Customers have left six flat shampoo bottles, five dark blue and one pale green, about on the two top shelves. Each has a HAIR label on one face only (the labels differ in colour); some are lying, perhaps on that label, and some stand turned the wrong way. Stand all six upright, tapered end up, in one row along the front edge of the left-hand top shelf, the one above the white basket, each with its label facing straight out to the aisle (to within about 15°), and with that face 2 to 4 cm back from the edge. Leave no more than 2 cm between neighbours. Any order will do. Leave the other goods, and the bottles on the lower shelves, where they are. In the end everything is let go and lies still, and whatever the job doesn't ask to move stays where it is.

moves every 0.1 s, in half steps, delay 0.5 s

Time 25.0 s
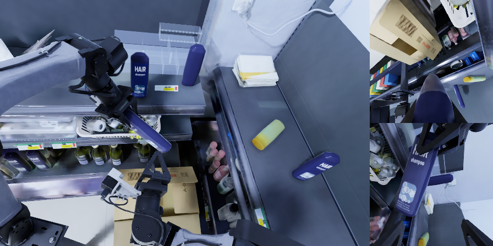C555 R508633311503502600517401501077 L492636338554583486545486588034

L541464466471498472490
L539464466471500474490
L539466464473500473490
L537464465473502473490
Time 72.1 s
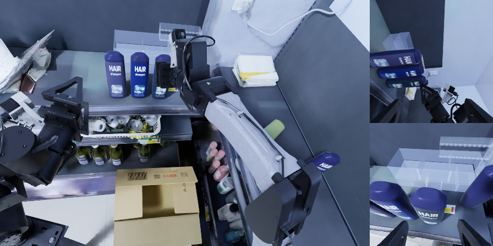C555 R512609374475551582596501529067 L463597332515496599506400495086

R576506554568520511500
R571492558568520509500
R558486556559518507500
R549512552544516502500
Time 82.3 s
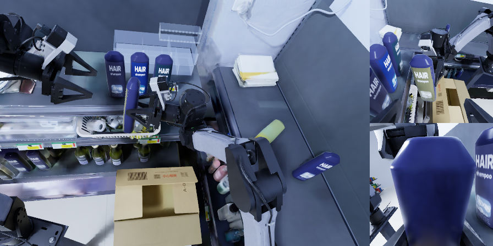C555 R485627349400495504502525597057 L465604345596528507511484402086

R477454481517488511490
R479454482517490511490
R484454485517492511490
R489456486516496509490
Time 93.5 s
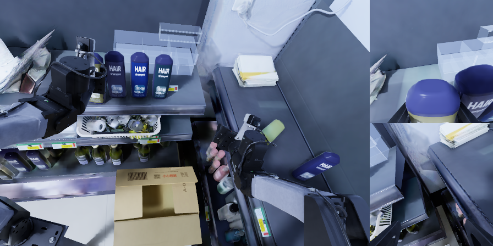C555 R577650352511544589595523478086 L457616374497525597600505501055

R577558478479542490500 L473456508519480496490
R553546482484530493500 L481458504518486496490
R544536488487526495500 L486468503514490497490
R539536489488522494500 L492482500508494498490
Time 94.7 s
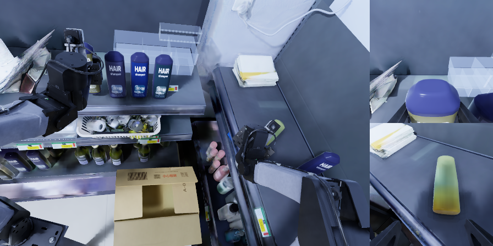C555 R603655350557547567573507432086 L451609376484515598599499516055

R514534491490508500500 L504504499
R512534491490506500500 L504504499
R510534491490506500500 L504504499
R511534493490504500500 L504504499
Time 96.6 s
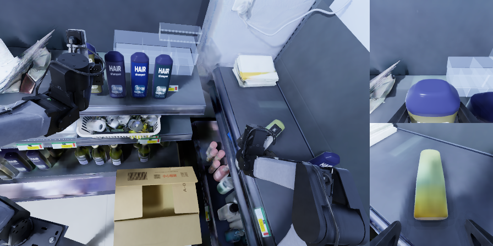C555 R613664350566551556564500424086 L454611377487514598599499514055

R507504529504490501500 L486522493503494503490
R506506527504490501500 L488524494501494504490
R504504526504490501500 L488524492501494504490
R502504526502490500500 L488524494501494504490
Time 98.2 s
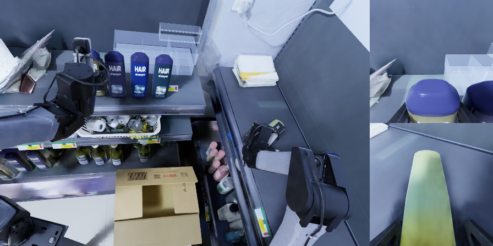C555 R620669358565550557565502424086 L454615377485512598599500515055

hold
hold
hold
hold
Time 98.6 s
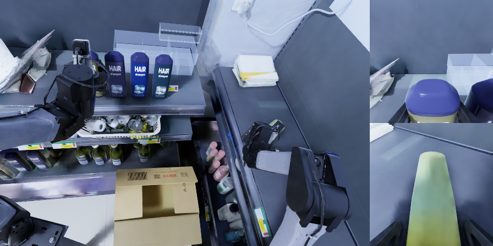C555 R620669359563550559567502426086 L453615377484511598599500516055

hold
R502502498500500500460 L500502500500500500514
R502502498500500500460 L498502498500500500511
R500502498500500500460 L498500498500500500510
R500502498500500500460 L497514497492500502500
R500502498500500500460 L499524488489502505500
R500502498500500500460 L501526479487502505500
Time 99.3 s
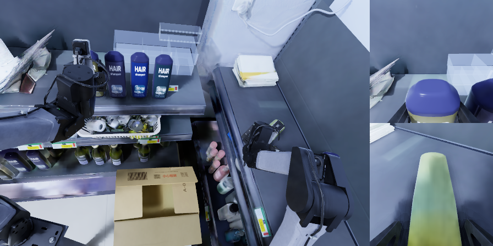C555 R620668359563550559567502426067 L453615377484511598599500516055

R499476496 L501526467487500505500
R499452496 L502526456487500505500
R486430493502494508490 L500526449485500506500
R473410492506488515490 L500530449483500506500
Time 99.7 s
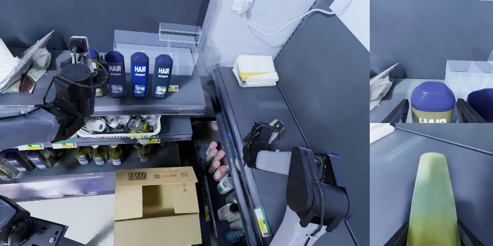C555 R620668359563550560567503426056 L453612377484506599599496516066

R452406488512480526490 L498536447481500508500
R439404492522476532490 L500546447479500509500
R431404493529474536490 L511556448475506500500
R428404498534472539490 L523562449475514491500
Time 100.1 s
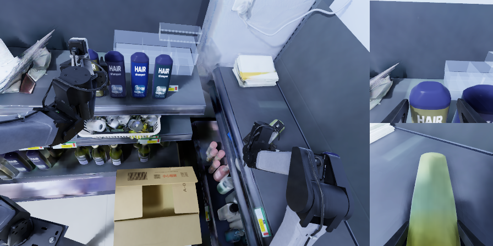C555 R619668359563551559568502427056 L455610373485504599599495515066

R424402501537472543490 L535564455475522479500
R423400503537472545490 L542570460473526473500
R422396501537470545490 L549574464470532470500
R420394502537470545490 L560576466470538468500
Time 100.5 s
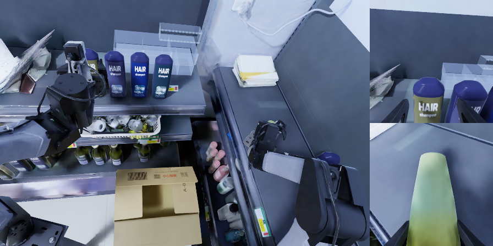C555 R612664354547561564575510435056 L456607366486502599599492514066

R418392500539470544490 L564576465470540466500
R417390503539468544490 L568574464470542466500
R416390499539468546490 L567572462469542464500
R414388499539466546490 L567566460469542464500
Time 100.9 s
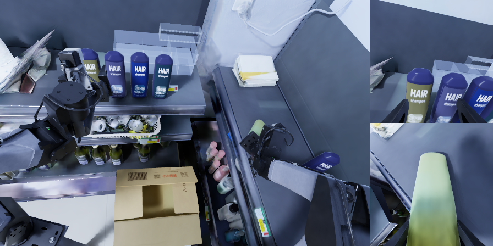C555 R601661350525565572579530446056 L461607361496503600597476505066

R413384497539466546490 L567560460471544462500
R411380498541464546490 L568554458473544461500
R409376498541464546490 L568548458472544459500
R409370496544464547490 L570542457474544459500
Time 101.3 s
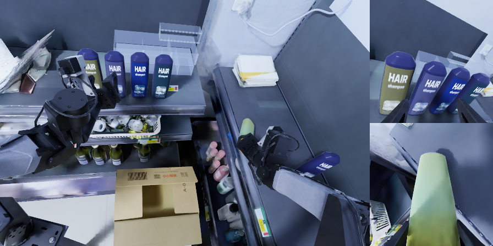C555 R590657346501564577576549458056 L470611358513506599590457491066

R409366496544462547490 L570540457474544459500
R406364493546460547490 L570544455473544461500
R426372501543468535490 L554550465474534475500
R425372495543466533490 L554550465472534476500
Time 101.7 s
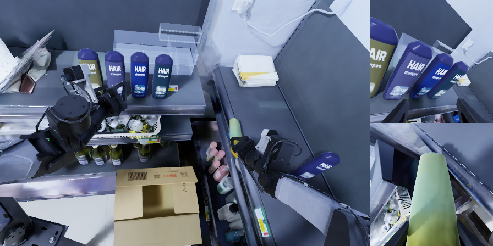C555 R579654341478559578568567468056 L478614354531508595576439480066

R422370489543464535490 L555548463471536474500
R409364480542456542490 L562552459470540470500
R423374485540462532490 L550552466473534480500
R422372481541460534490 L551548464472534478500
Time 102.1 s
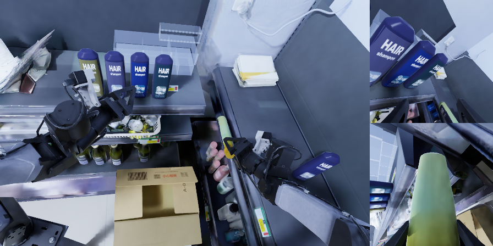C555 R569649338458549577554581478056 L486613350548502588557423471066

R418370474539458534490 L552540459473538473500
R409370463538454539490 L559542454470542470500
R406372458536450539490 L557544454469542472500
R416378458535452535490 L553538455471540474500
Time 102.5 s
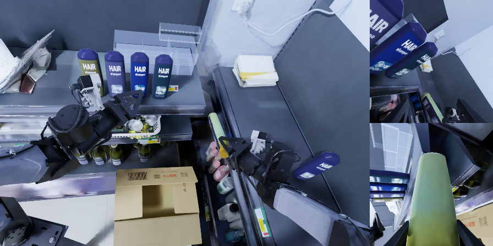C555 R561644336443537573542590487056 L493614347559498581539413470066

R429388461533458529490 L546534461474536477500
R450408468529468520490 L534538468479528488500
R456424471524472517490 L528538471480526492500
R461432472522474514490 L526538471481524496500
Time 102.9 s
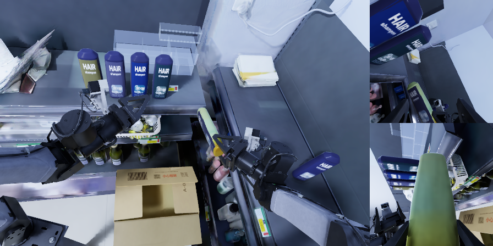C555 R552637333429523567527596495056 L499614343568492572520406471066

R461436472521474512490 L527544473479522499500
R463438472521476512490 L527550475478522501500
R467440473523478509490 L524550478478520503500
R469442474521478510490 L524550480478520503500
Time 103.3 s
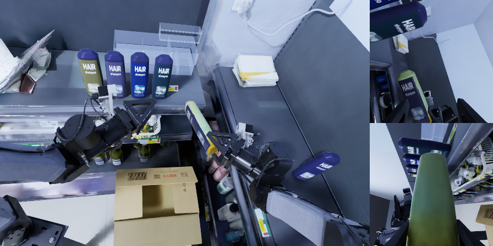C555 R545629330419510558515599503056 L504613340574484565503404473066

R469442474520480508490 L524550478481520504500
R469444474520480508490 L524550480481518504500
R474448477522484505490 L521550483481516508500
R481452482521486503490 L517550486484514510500
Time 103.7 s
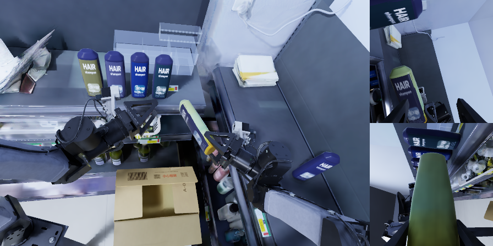C555 R542626328415506553510599505056 L506612338577481561495403475066

R484456485519488504490 L515550486484512512500
R486458485519490502490 L514552489484512512500
R487458487519490502490 L514552489485512514500
R489460488519492502490 L512550491485510514500
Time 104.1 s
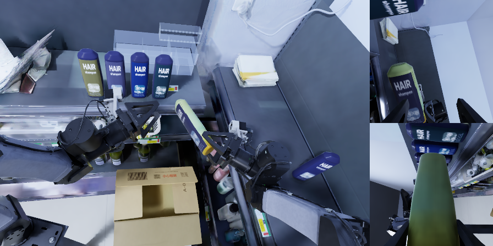C555 R540624326413503549506600505056 L507612337578479559491403477066

R492464492516494500490 L509542494486506511500
R497470497512498499490 L506536499488502511500
R500478500508500500490 L504530501492500510500
R500480502508502500490 L503522503494500508500
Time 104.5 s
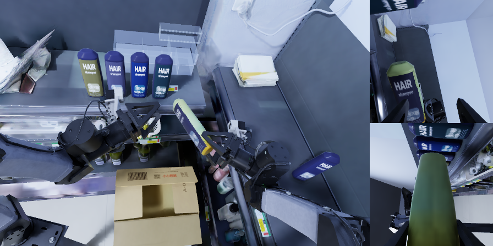C555 R539623326412501547505600507056 L508613336580479557490403479066

R501486504506502501490 L500512502
R501490504 L498504502
R501494504
R501496504 L498494502
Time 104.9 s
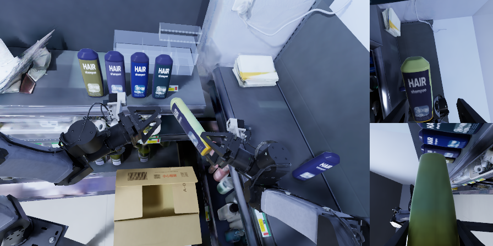C555 R538621324410499544504599512056 L509616335582484555492402483066

R501496504 L498494500
R501498504 L498494500
L498494500
L498494500
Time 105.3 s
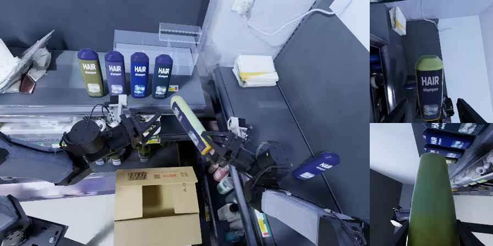C555 R538619324410497544504599514056 L509619335583488555495401486066

L498494500
L498494500
L500494500
L514492509500500500520
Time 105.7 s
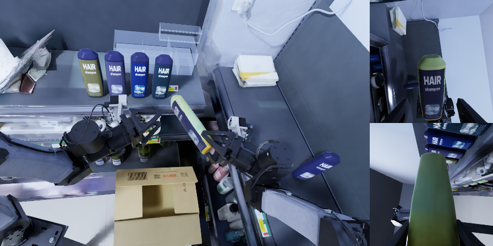C555 R538619324410497544504599515056 L509619335583488555495401486066

L529492520498500502520
L543490533498498502511
L555488541497498503500
L554494539
L545496535
L538498532
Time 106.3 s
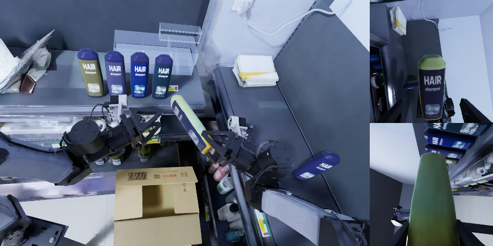C555 R538619324410497544504599515056 L510619335583488555495401486085

L524498525
L522496524
L519496522
L522494526
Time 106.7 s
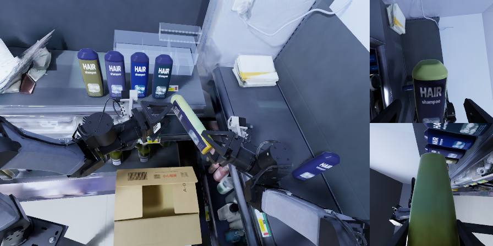C555 R538619324410497544504599515056 L517617340584489554496401487085

L522494526
L522492526
L522492526
L518492523
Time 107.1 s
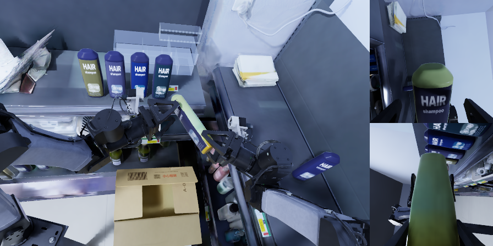C555 R538619324410497544504599515056 L520618341584490553497401487085

L511494520500494500500
L508496517500494500500
L507494515500494500500
L507494515500494500500
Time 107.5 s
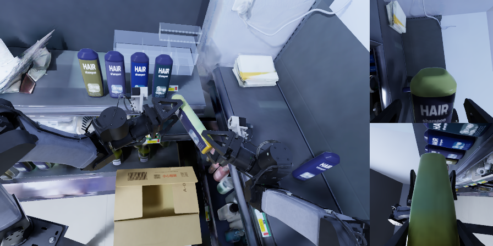C555 R538619324410497544504599515056 L523617343584490553496401487085

L507494515500494500500
L505494513
L502500508
L501502504
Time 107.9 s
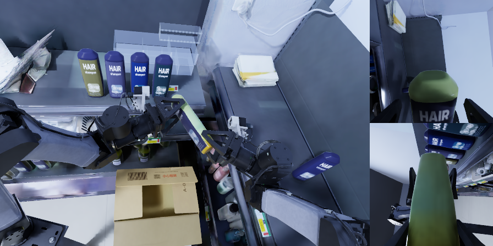C555 R538619324410497544504599515056 L524617344584491553497401488085

hold
hold
hold
hold
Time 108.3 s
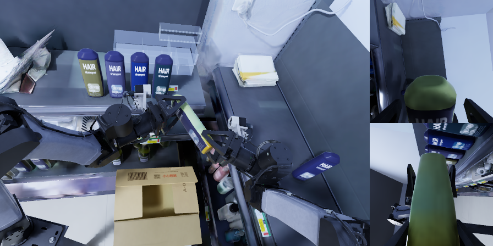C555 R538619324410497544504599515056 L524616345583490555497401488085

L500498500502500500460
L500498500502500500460
L500498500502500500460
L500498500502500500460
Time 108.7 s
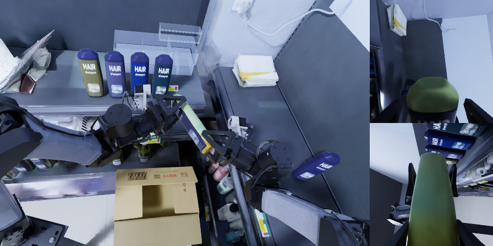C555 R538619324410497544504599515056 L524617346583491556497401488085

L500498500502500500460
L500498500502500500460
hold
hold
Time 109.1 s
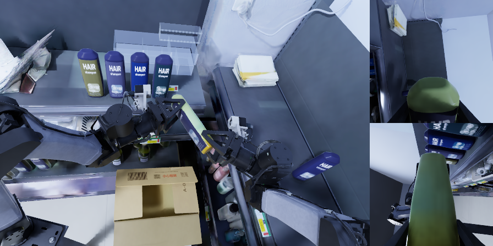C555 R538619324410497544504599515056 L524617346583491556497401488055

R500502500498500498530
R500502500500500498530
R500502500498500498526
R500512498 L499484496
R500512498 L499484496
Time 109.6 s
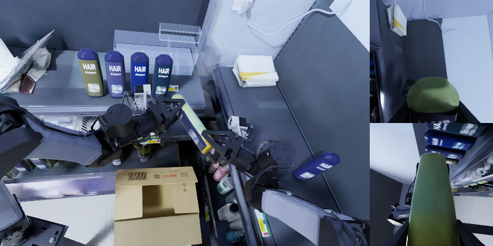C555 R538619324410497544504599515056 L524617346583491556497401488055

R500512498 L499484496
R500510498 L497484497
R524512486 L497484497
R548512477 L498484498
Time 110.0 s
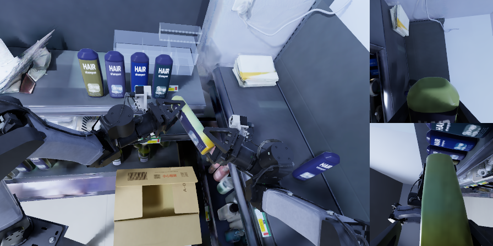C555 R538617325410496544504599516085 L525619346583493556499401488055

R568514464 L471482500510492506490
R582516456 L442480505516482517490
R580526455501504496500 L416478509522472526490
R575536458504508491500 L398464513527466527490
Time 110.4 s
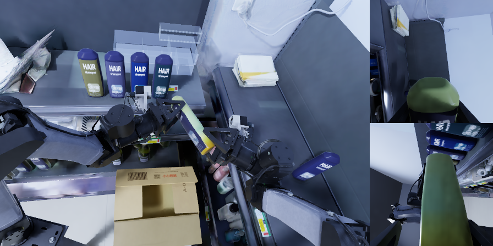C555 R538618324410497544505599516085 L525619346583493556499401488055

R572540465511516485500 L395458516531462528490
R574544473512522481500 L395466516530462530490
R575552477512526479500 L395478516528462534490
R576558481510530479500 L395484516527462535490
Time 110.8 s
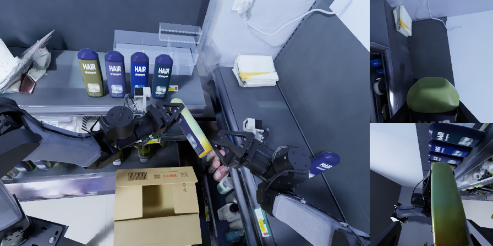C555 R551616322413497549506598518085 L521621344581499558509402485055

R576560481507530478500 L393486514527462537490
R576558483505532478500 L394484512527462537490
R578554482505532476500 L394482510527462537490
R578556482504534474500 L394480510527462537490
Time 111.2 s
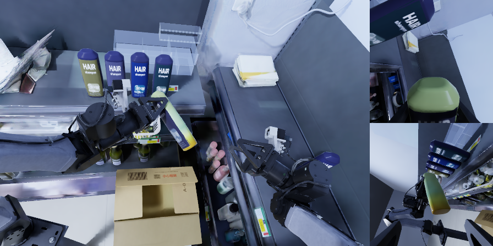C555 R564617319421498561520593529085 L507616346571500570526407473055

R580560482502536475500 L393480508525462537490
R580560482500536475500 L393480508525462537490
R580558482500536473500 L395480506523462538490
R580554482500536471500 L394482504523462538490
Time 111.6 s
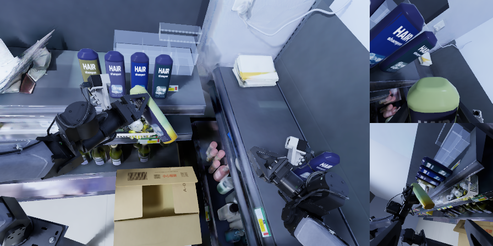C555 R577620317432501574539585535085 L493614348558503581548418468055

R581552477498534472500 L396482501522462540490
R581552477498534472500 L396482501522462540490
R582550475495534470500 L398480501522462540490
R582546475497534468500 L398480501522462540490
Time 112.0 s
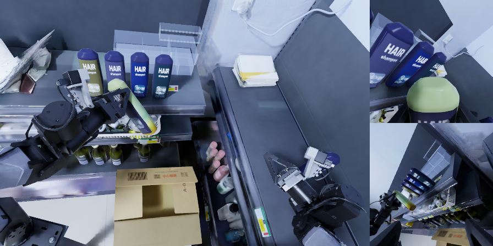C555 R591623316448505585559574531085 L478611349544502590567433469055

R582544475495534468500 L400480501520462541490
R584538474495532468500 L402478500520462541490
R586538474495532468500 L406476501520462541490
R588536474493532469500 L406476503518462541490
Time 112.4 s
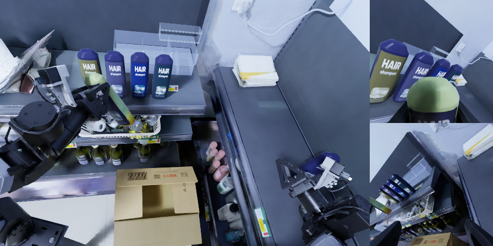C555 R604626314467509594578559521085 L463609350527499596584451476055

R590534473492532467500 L410472512517462539490
R593530475492532465500 L412462520517462537490
R594526472491532463500 L429466541513468532490
R596522472493532463500 L444472560506472525490
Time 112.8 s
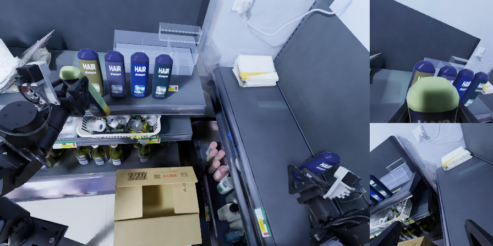C555 R617627310486513598591541507085 L449608351510496599595471489055

R592520471492530465500 L467468569506482515490
R582518475493526469500 L482450564512488508490
R571514478494522473500 L490440554516492500490
R550516484496516482500 L492440535518494498490
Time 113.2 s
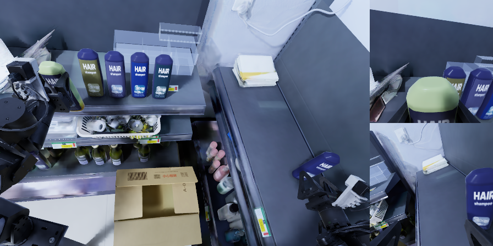C555 R630630306505516599597523491085 L436610354493496600599492507055

R530518489496510493500 L495446530518494496490
R517518492498506498500 L494450528518496496490
R513518493 L497454530516496496490
R513520493499504504500 L496454528515496494490
